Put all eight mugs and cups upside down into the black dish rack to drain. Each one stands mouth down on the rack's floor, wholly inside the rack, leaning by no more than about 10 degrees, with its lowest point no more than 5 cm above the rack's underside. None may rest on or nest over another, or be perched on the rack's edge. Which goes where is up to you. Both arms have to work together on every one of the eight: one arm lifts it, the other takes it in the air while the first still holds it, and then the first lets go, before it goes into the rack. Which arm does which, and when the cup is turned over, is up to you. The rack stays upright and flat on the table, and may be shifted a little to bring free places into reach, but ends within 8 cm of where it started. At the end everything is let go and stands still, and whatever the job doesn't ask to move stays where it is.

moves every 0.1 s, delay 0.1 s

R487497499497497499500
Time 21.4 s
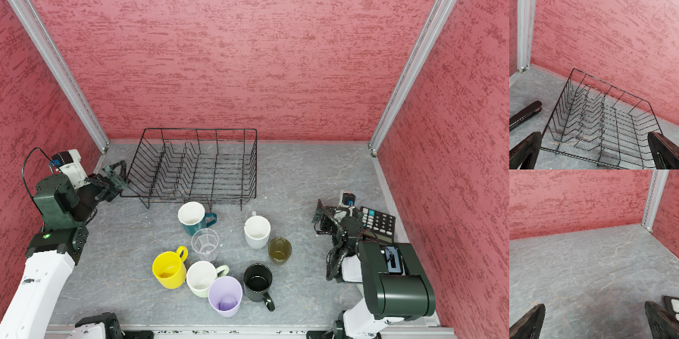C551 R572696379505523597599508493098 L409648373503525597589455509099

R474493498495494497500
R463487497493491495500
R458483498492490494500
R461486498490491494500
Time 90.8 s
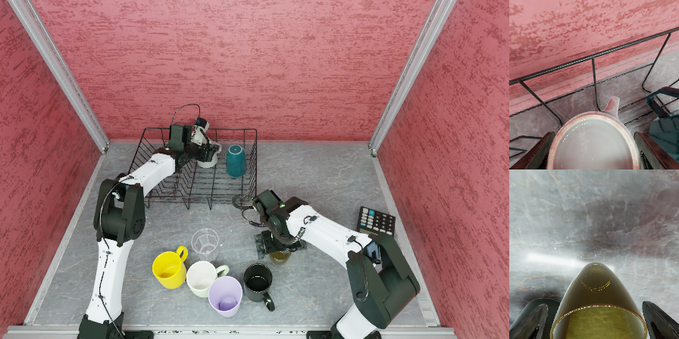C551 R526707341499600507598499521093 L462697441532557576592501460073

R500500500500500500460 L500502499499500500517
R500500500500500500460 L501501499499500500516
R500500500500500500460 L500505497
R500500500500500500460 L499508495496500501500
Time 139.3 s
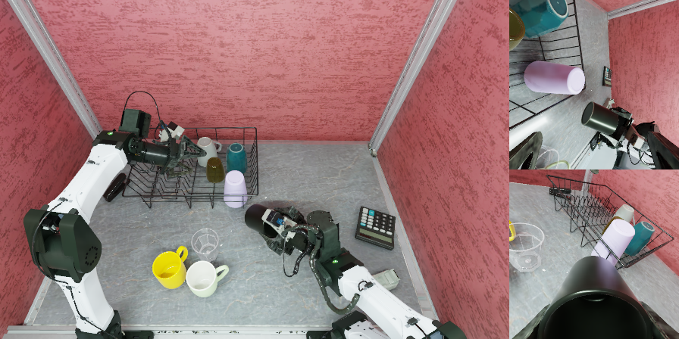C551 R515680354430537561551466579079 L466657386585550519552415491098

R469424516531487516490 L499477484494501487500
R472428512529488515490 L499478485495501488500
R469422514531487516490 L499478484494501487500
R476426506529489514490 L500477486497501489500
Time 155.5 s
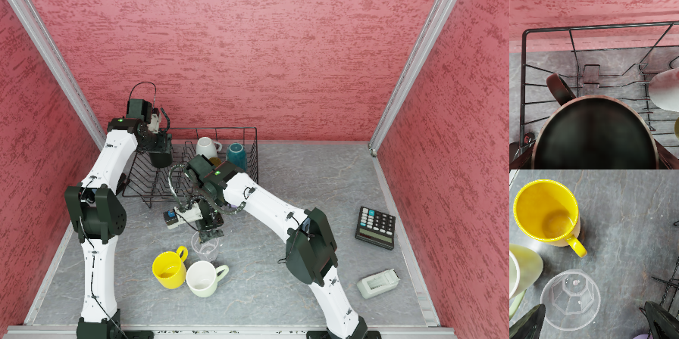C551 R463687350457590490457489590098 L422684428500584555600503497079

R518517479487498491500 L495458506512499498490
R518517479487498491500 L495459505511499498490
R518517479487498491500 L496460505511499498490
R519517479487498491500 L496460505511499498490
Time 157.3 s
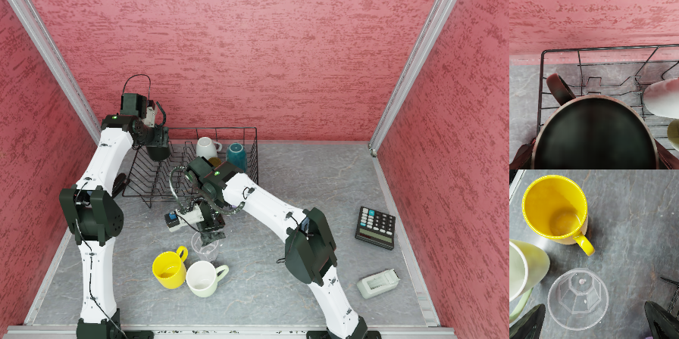C551 R465688348459590486455494589098 L421677430499579561600502498079

R513510486491500494500 L499501505505497499490
R513510487491500494500 L499499507505498499490
R513510487492500494500 L499496506505498499490
R513510487492500494500 L499496505505498499490
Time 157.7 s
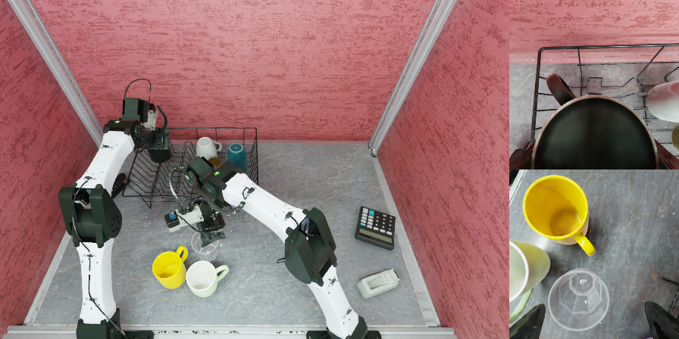C551 R465688348459590486455494589098 L421680430499578562600502499079

R513510487492500494500 L499498503504498499490
R513510487492500494500 L499496502504499499490
R513510487492500494500 L499493502503499500490
R512508488492500494500 L499491502503499500490
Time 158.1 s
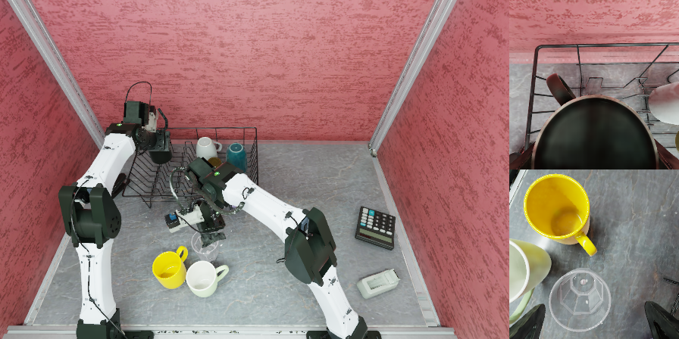C551 R465689347460590485455495589098 L421683431499578563600501500079

R510505491494500495500 L499489502504499500490
R506503495496500497500 L499489502504499500490
R504503497497500498500 L500490502503499500490
R503503498 L500490501
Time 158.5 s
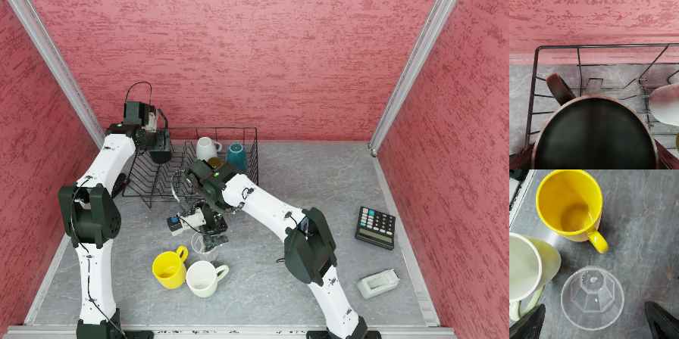C551 R467690345463591481455501589098 L421682431499577564600501500079

R503503499 L499491501
R503503499 L499491501
R503503499 L500491501
R503503499 L500491501
R503503499 L500491501
R502502499 L499491501
R501502500 L499491501
L500491501
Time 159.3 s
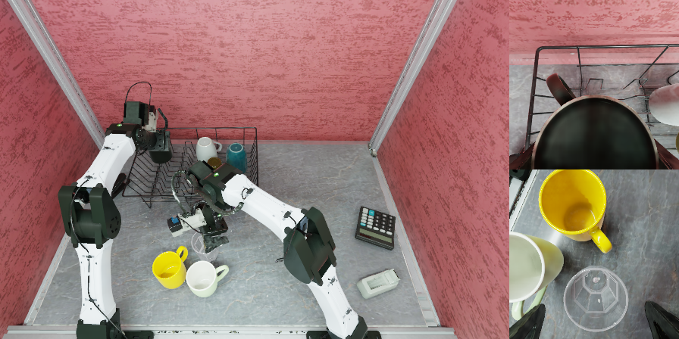C551 R468691344464591479455503589098 L421682431499577564600501500079

R500498501 L500491501
R500497501 L500491501
R499497501 L500491501
R499497501 L500491501
R499497501 L500491501
R499497501 L500491501
R499497501 L500491501
R499497501 L500491501
R499497501 L500491501
R499497501 L500491501
R499497502 L500491501
R499502501 L500495501
R499506501 L500498501
R499514501 L500505501
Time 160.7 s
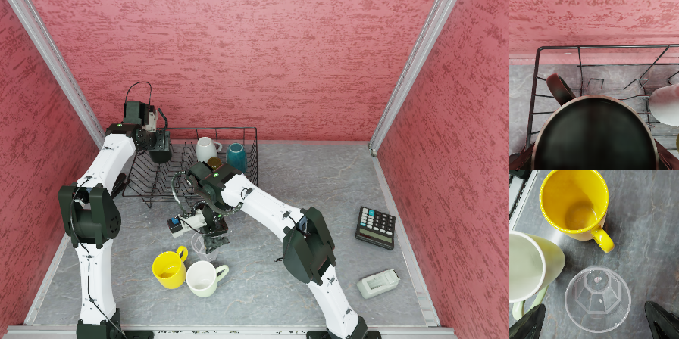C551 R468692344465591478455504589098 L421682431499577564600501500079

R500522501 L500513501
R499524502 L500523501
R497521503503500502500 L500526502
R495513505503500503500 L501521503
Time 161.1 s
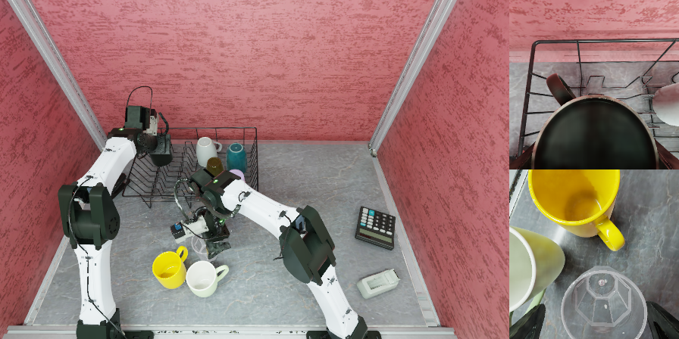C551 R469699343467591476455507589098 L420687431499577564600502500079

R495509505503500503500 L501515504503499499490
R496506505503500503500 L501511504504499499490
R498508503503500502500 L501512503
R499508502 L501510502
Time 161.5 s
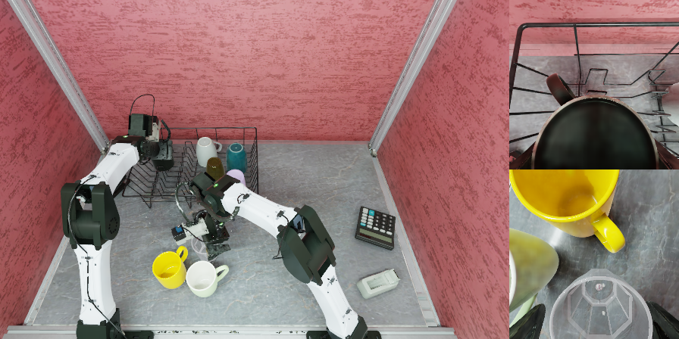C551 R468703343466591477455505589098 L420694431499577564600501501079

R498505503 L501506503
R498503503502500502500 L501506502
R498504503 L501508501
R499506502 L501509501
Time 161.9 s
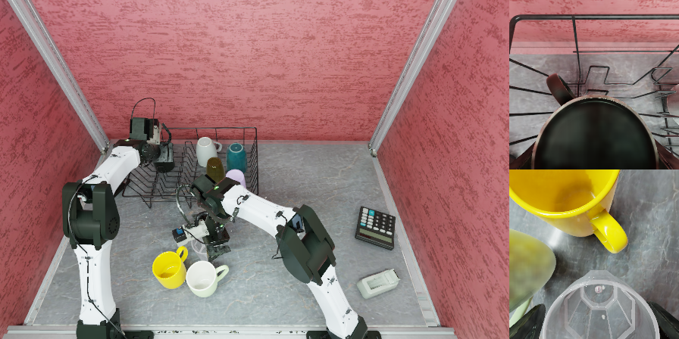C551 R468705343466591478455505589098 L420697431499576565600501501079

R499505501 L501507501
R499503501 L502506500
R499502501 L501506500
L501506500
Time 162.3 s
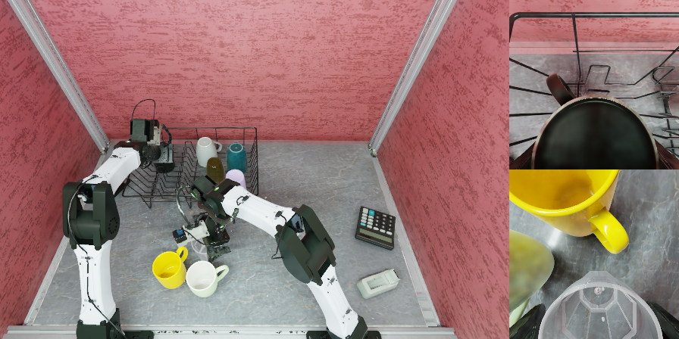C551 R468706344465591478455504589098 L420697431498575566600501501079

L502506500
L502506500
L502506500
L502506500
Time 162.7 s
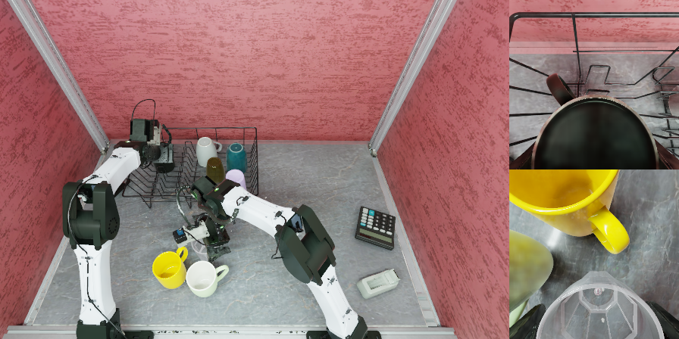C551 R468707344465591478455504589098 L420697431498575566600501501079

R500498501 L502506500
R500498501 L501506500
L501506500
L501505500
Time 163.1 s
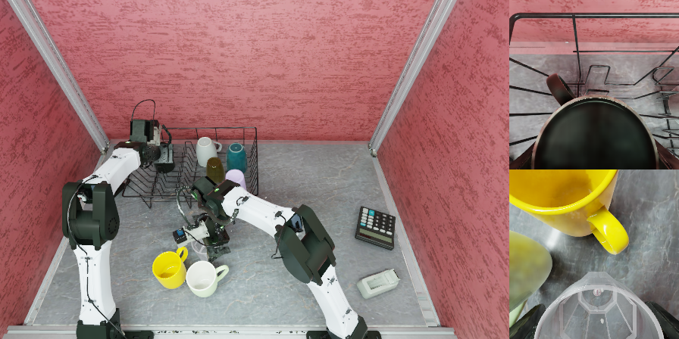C551 R468707344465591478454503589098 L420697431498575566600501501079

L501505500
L501505500
L501506500
L501506500
L501505500
L500505500
L500505500
L500505500
L501505500
L501505500
L501505500
L500505500
L500505500
L500505500
R500499500500500500460 L500505500499500500517
R500499500501500500460 L500505500499500500517
R501499500500500500460 L500505500499500500516
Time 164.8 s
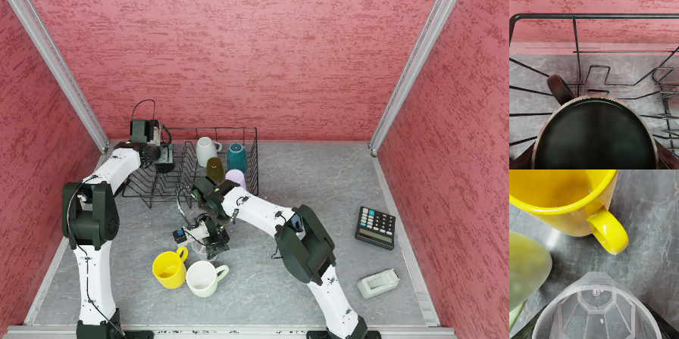C551 R468707344465591478454503589080 L420696432499574568600501501086

R501499500500500500460 L500510494495500501500
R501499500500500500460 L500514491493500501500
R500499500500500500460 L499515490493500501500
R500488500 L499503490493500500500
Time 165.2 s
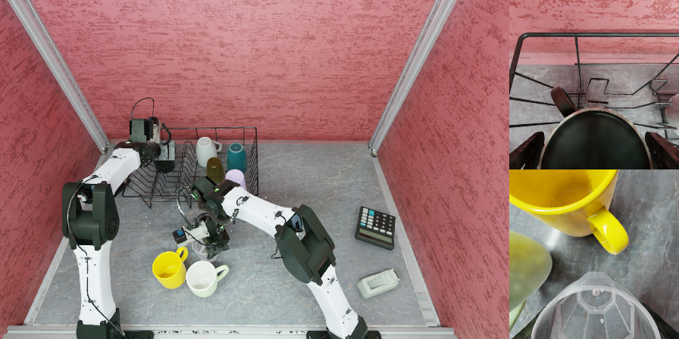C551 R468707344465591478454503589079 L420695434498571570600501502094

R500476500 L499492490493500500500
R500460501499502502490 L500476488493501499500
R499448503498503504490 L500463486495501497500
R504449506494507506490 L501466473496503492500
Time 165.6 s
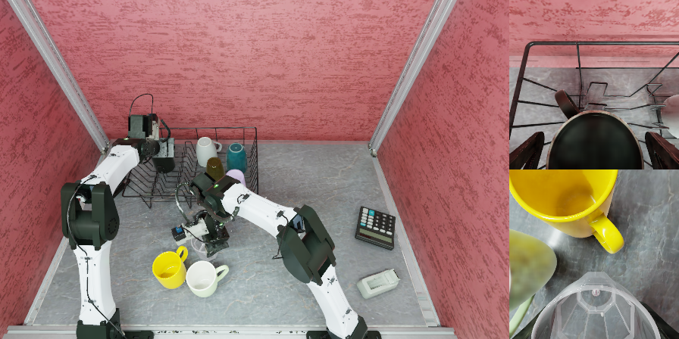C551 R468701344465591478454504589079 L420689434498571571600501502094

R509451507489510508490 L500473461497504488500
R515461510486514510490 L498487451498505485500
R517465512485515512490 L497498449499506483500
R511471508489512512490 L501506462499505485500
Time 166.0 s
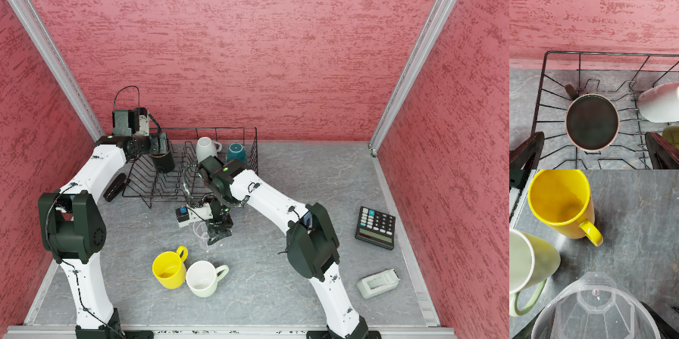C551 R471691349457587475464508593079 L419677424506568573600491500094

R509473507489512513490 L504505466501506484500
R510475510488513514490 L506502465503507483500
R504477508490510513490 L505503467502507485500
R505475512490511514490 L503497465504507484500
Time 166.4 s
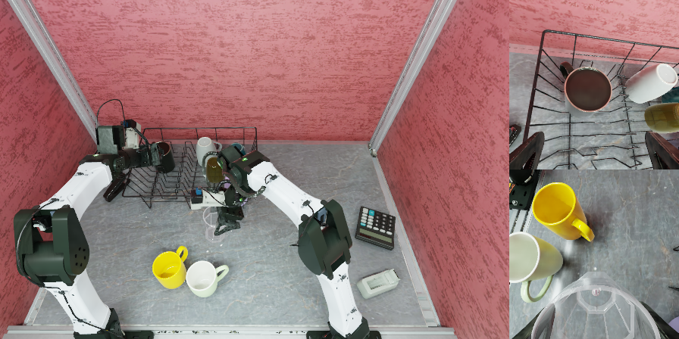C551 R477686354446580473476516596079 L419677412518564575597478496094

R508473516490513516490 L505494464505508483500
R506475512491511514490 L506500467503507485500
R507472514491512515490 L506499465503507484500
R507470516491513516490 L506498464504508483500
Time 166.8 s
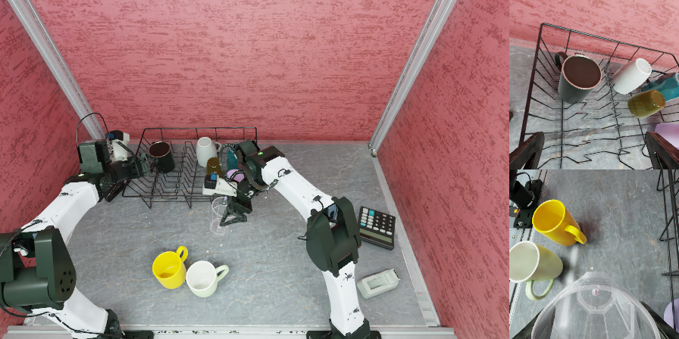C551 R482683360436572474488524596079 L418674401528554579593466491094

R505473512492510515490 L505502466502508485500
R505472513492511515490 L505499465502508484500
R508471517491512516490 L507497462504509483500
R506473513492510515490 L507502465502508485500
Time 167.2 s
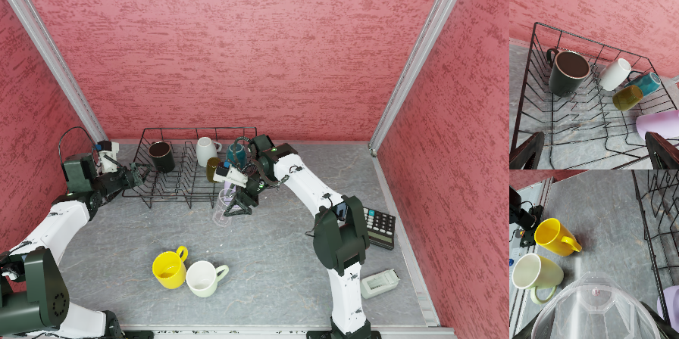C551 R486679364426563477498532595079 L417672391537544582588455484094

R509470517491512516490 L508499463502508483505
R510468519490514517490 L511496463503509481505
R513466522489516519490 L518497461503508478500
R514463524489516520490 L526494465502506477500
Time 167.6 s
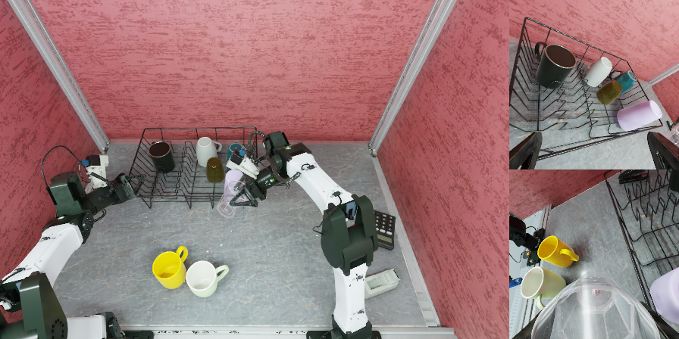C551 R491675370417553483509542590079 L418669379546532583579443478099

R514461526489516521490 L536491474502505476500
R512460526490515521490 L540489481501502476500
R503458520488512520490 L544489485500501475500
R495456515487509520490 L539489488499498475500
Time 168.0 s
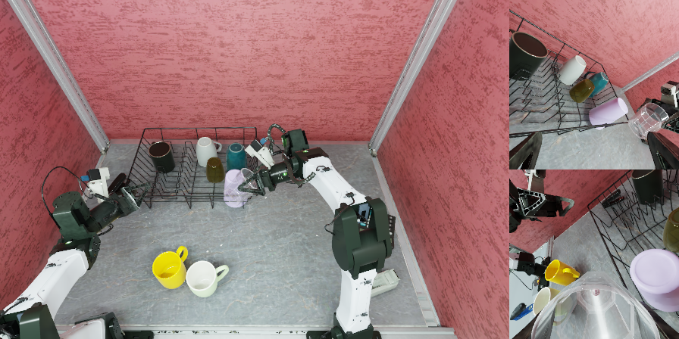C551 R497670378408539495520557580079 L429666370554516583565430471099

R483452509485504520490 L535489490498495475500
R475451502483500519490 L532490491498494475500
R468449498482498519490 L531492492498493475500
R464450493481496519490 L529493494497492476500
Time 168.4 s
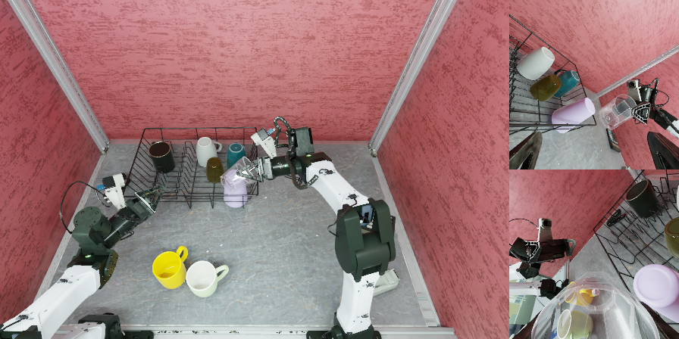C551 R494662383403524498517574565079 L444660364557500582546418467099

R465452492480495518490 L528493495497491476500
R469451494483496517490 L524493496497490478500
R478458497489497514490 L513499500497490484500
R482471499492498511490 L508506504495490487500
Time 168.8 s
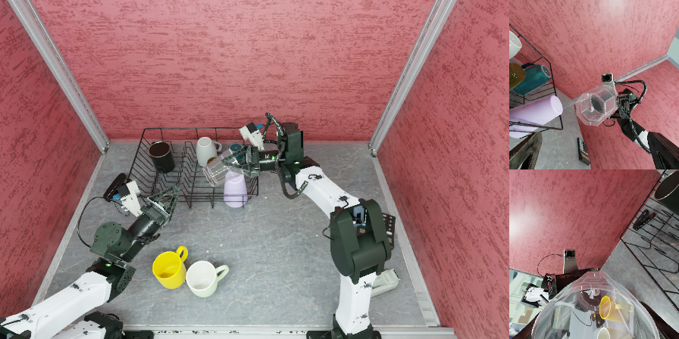C551 R484652380401508493504588547079 L457654359554484582526410465099

R485483500493498509490 L508510505495492490500
R485491501493499508490 L511512503494493492500
R486497502494499506490 L512513502495495494500
R489498502496500505490 L507514504495496496500
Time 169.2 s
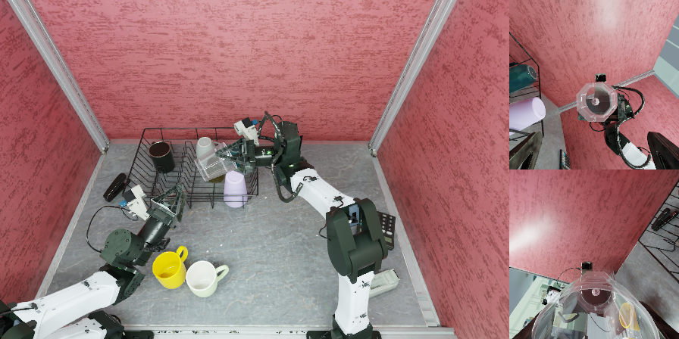C551 R480646379400500490496593538079 L461651358547476585516407466099

R491499503498501505490 L506515505495496498500
R492501504500501504490 L507516504494497499500
R492505504501501504490 L511516503494498500500
R492507504501501503490 L512517503494499501500
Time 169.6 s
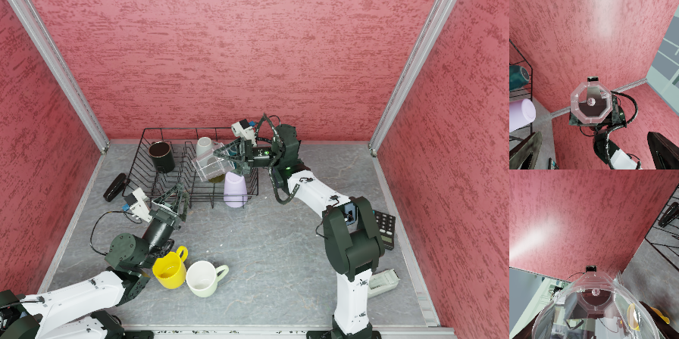C551 R479646379401497489493594533079 L462649358542472586510407465099

R492508503501501503490 L512517504494499501500
R493506504501502503490 L511516505495499502500
R494504504502502503490 L508516506495499503500
R494503504502502503490 L507516506495499504500
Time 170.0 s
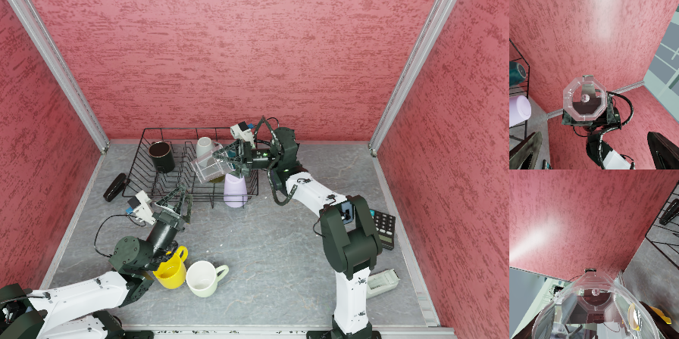C551 R478647379401496488493595531079 L464649357540471587507406466099

R495502505502502503490 L507516506495500504500
R495503505502502503490 L508517506495501505500
R494503505502502502490 L509518506494501505500
R495503504502502502490 L509518506494501506500
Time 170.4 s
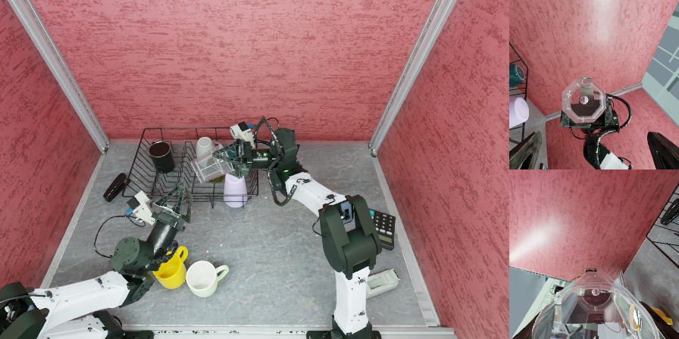C551 R478647379401495488492595531079 L463649357538470587505406465099

R495503504502502502490 L509519506494501506500
R495503504503502502490 L509519506494501506500
R495503504502502502490 L509519506494501506500
R495503504502502502490 L509519506494501506500
R495503504502502502490 L509519506494502506500
R495503504503502502490 L510519506494502506500
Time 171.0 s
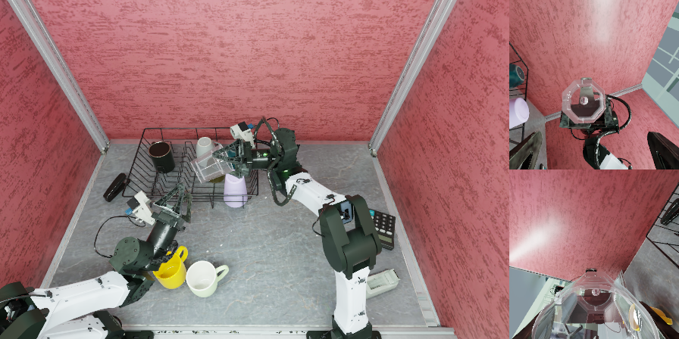C551 R478647379401495488492595531079 L463649357538470588505406465099

R495503504502502502490 L509517505495502506500
R495503504502502502490 L508515505495502506500
R496502505502503502490 L508515504495502506500
R496502505502503502490 L508515504495502505500
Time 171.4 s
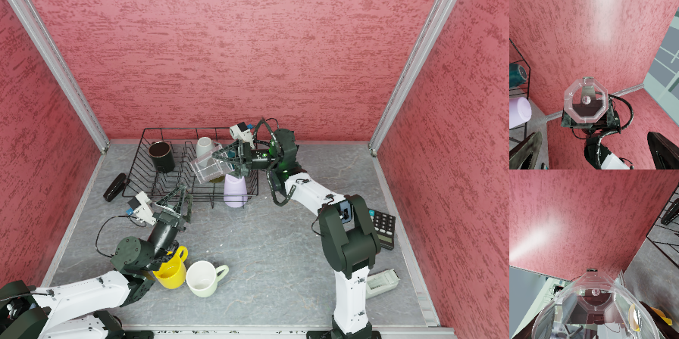C551 R478647378401495488492595531079 L463650357538471588506406466099

R496502505502503502490 L508514504496502505500
R496501505502503502490 L508513504496502505500
R496501505502503502490 L508513504496502505500
R496501505502503502490 L508513504496502505500
R496501505502503502490 L508513504496502505500
R496502505502503502490 L508513504496502505500
R496502505502503502490 L507512503496502505500
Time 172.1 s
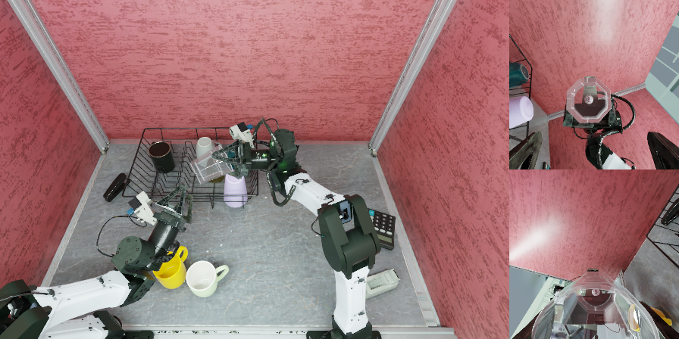C551 R477648378401495488491594532079 L464651358538472588507406467099

R497502505 L506507502498501504500
R498501504 L504503501
R498500504 L503501501
R499500504
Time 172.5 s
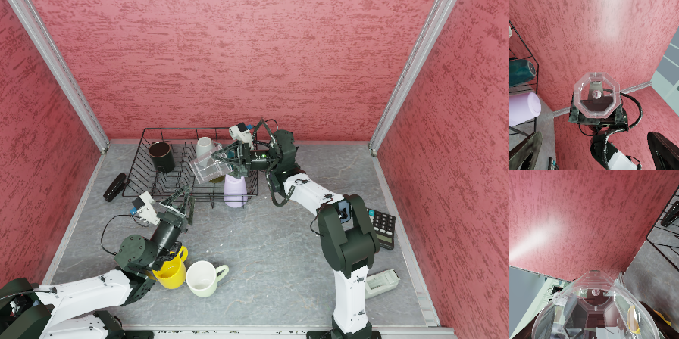C551 R477648379401495488491594532079 L465653358540476588509405470099

R499500504
R498500504
R498500504
R499500502501501501490 L504495505
R500501501 L506492510500499500500
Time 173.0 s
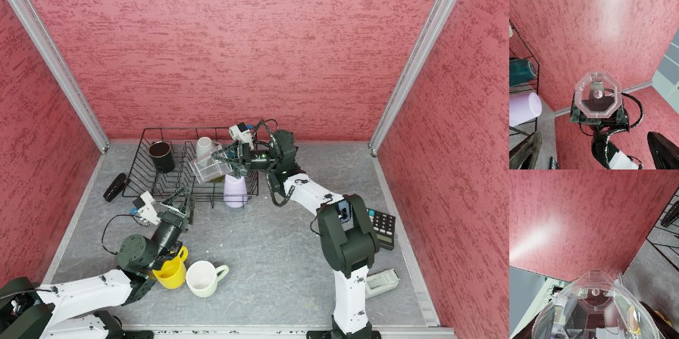C551 R477648379401495488491594532079 L465653359540476588510405470099

L508489520
L508489527
R499498502 L507492531
R499498502 L504494529
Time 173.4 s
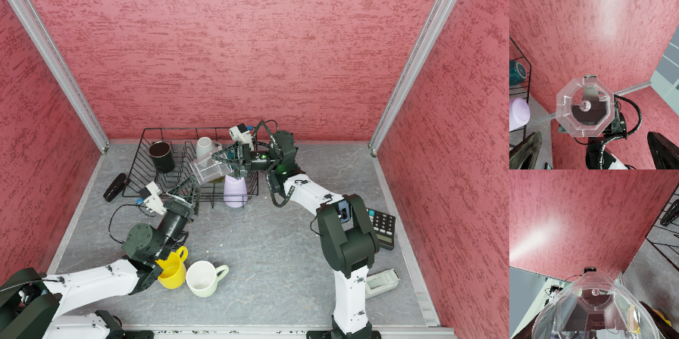C551 R477649379401495488491594532079 L469649364540475588509406469099

R499499502 L503497525
R499499502 L501500516
R499499502 L502501514
R499499502 L502501512
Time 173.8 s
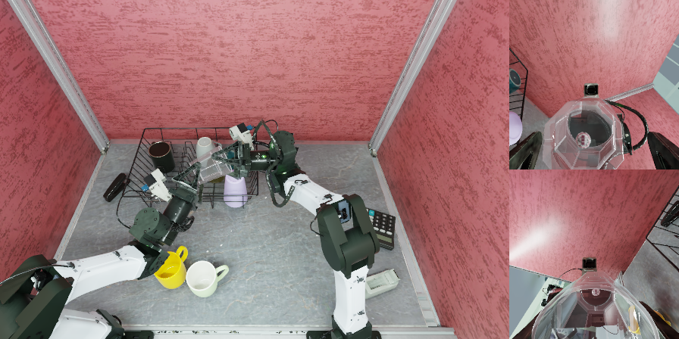C551 R477648379401494488491594532079 L471647371540475588510406469099

R499499502 L502500513
R499499502 L501500512
R499500502 L500500510
L501501509
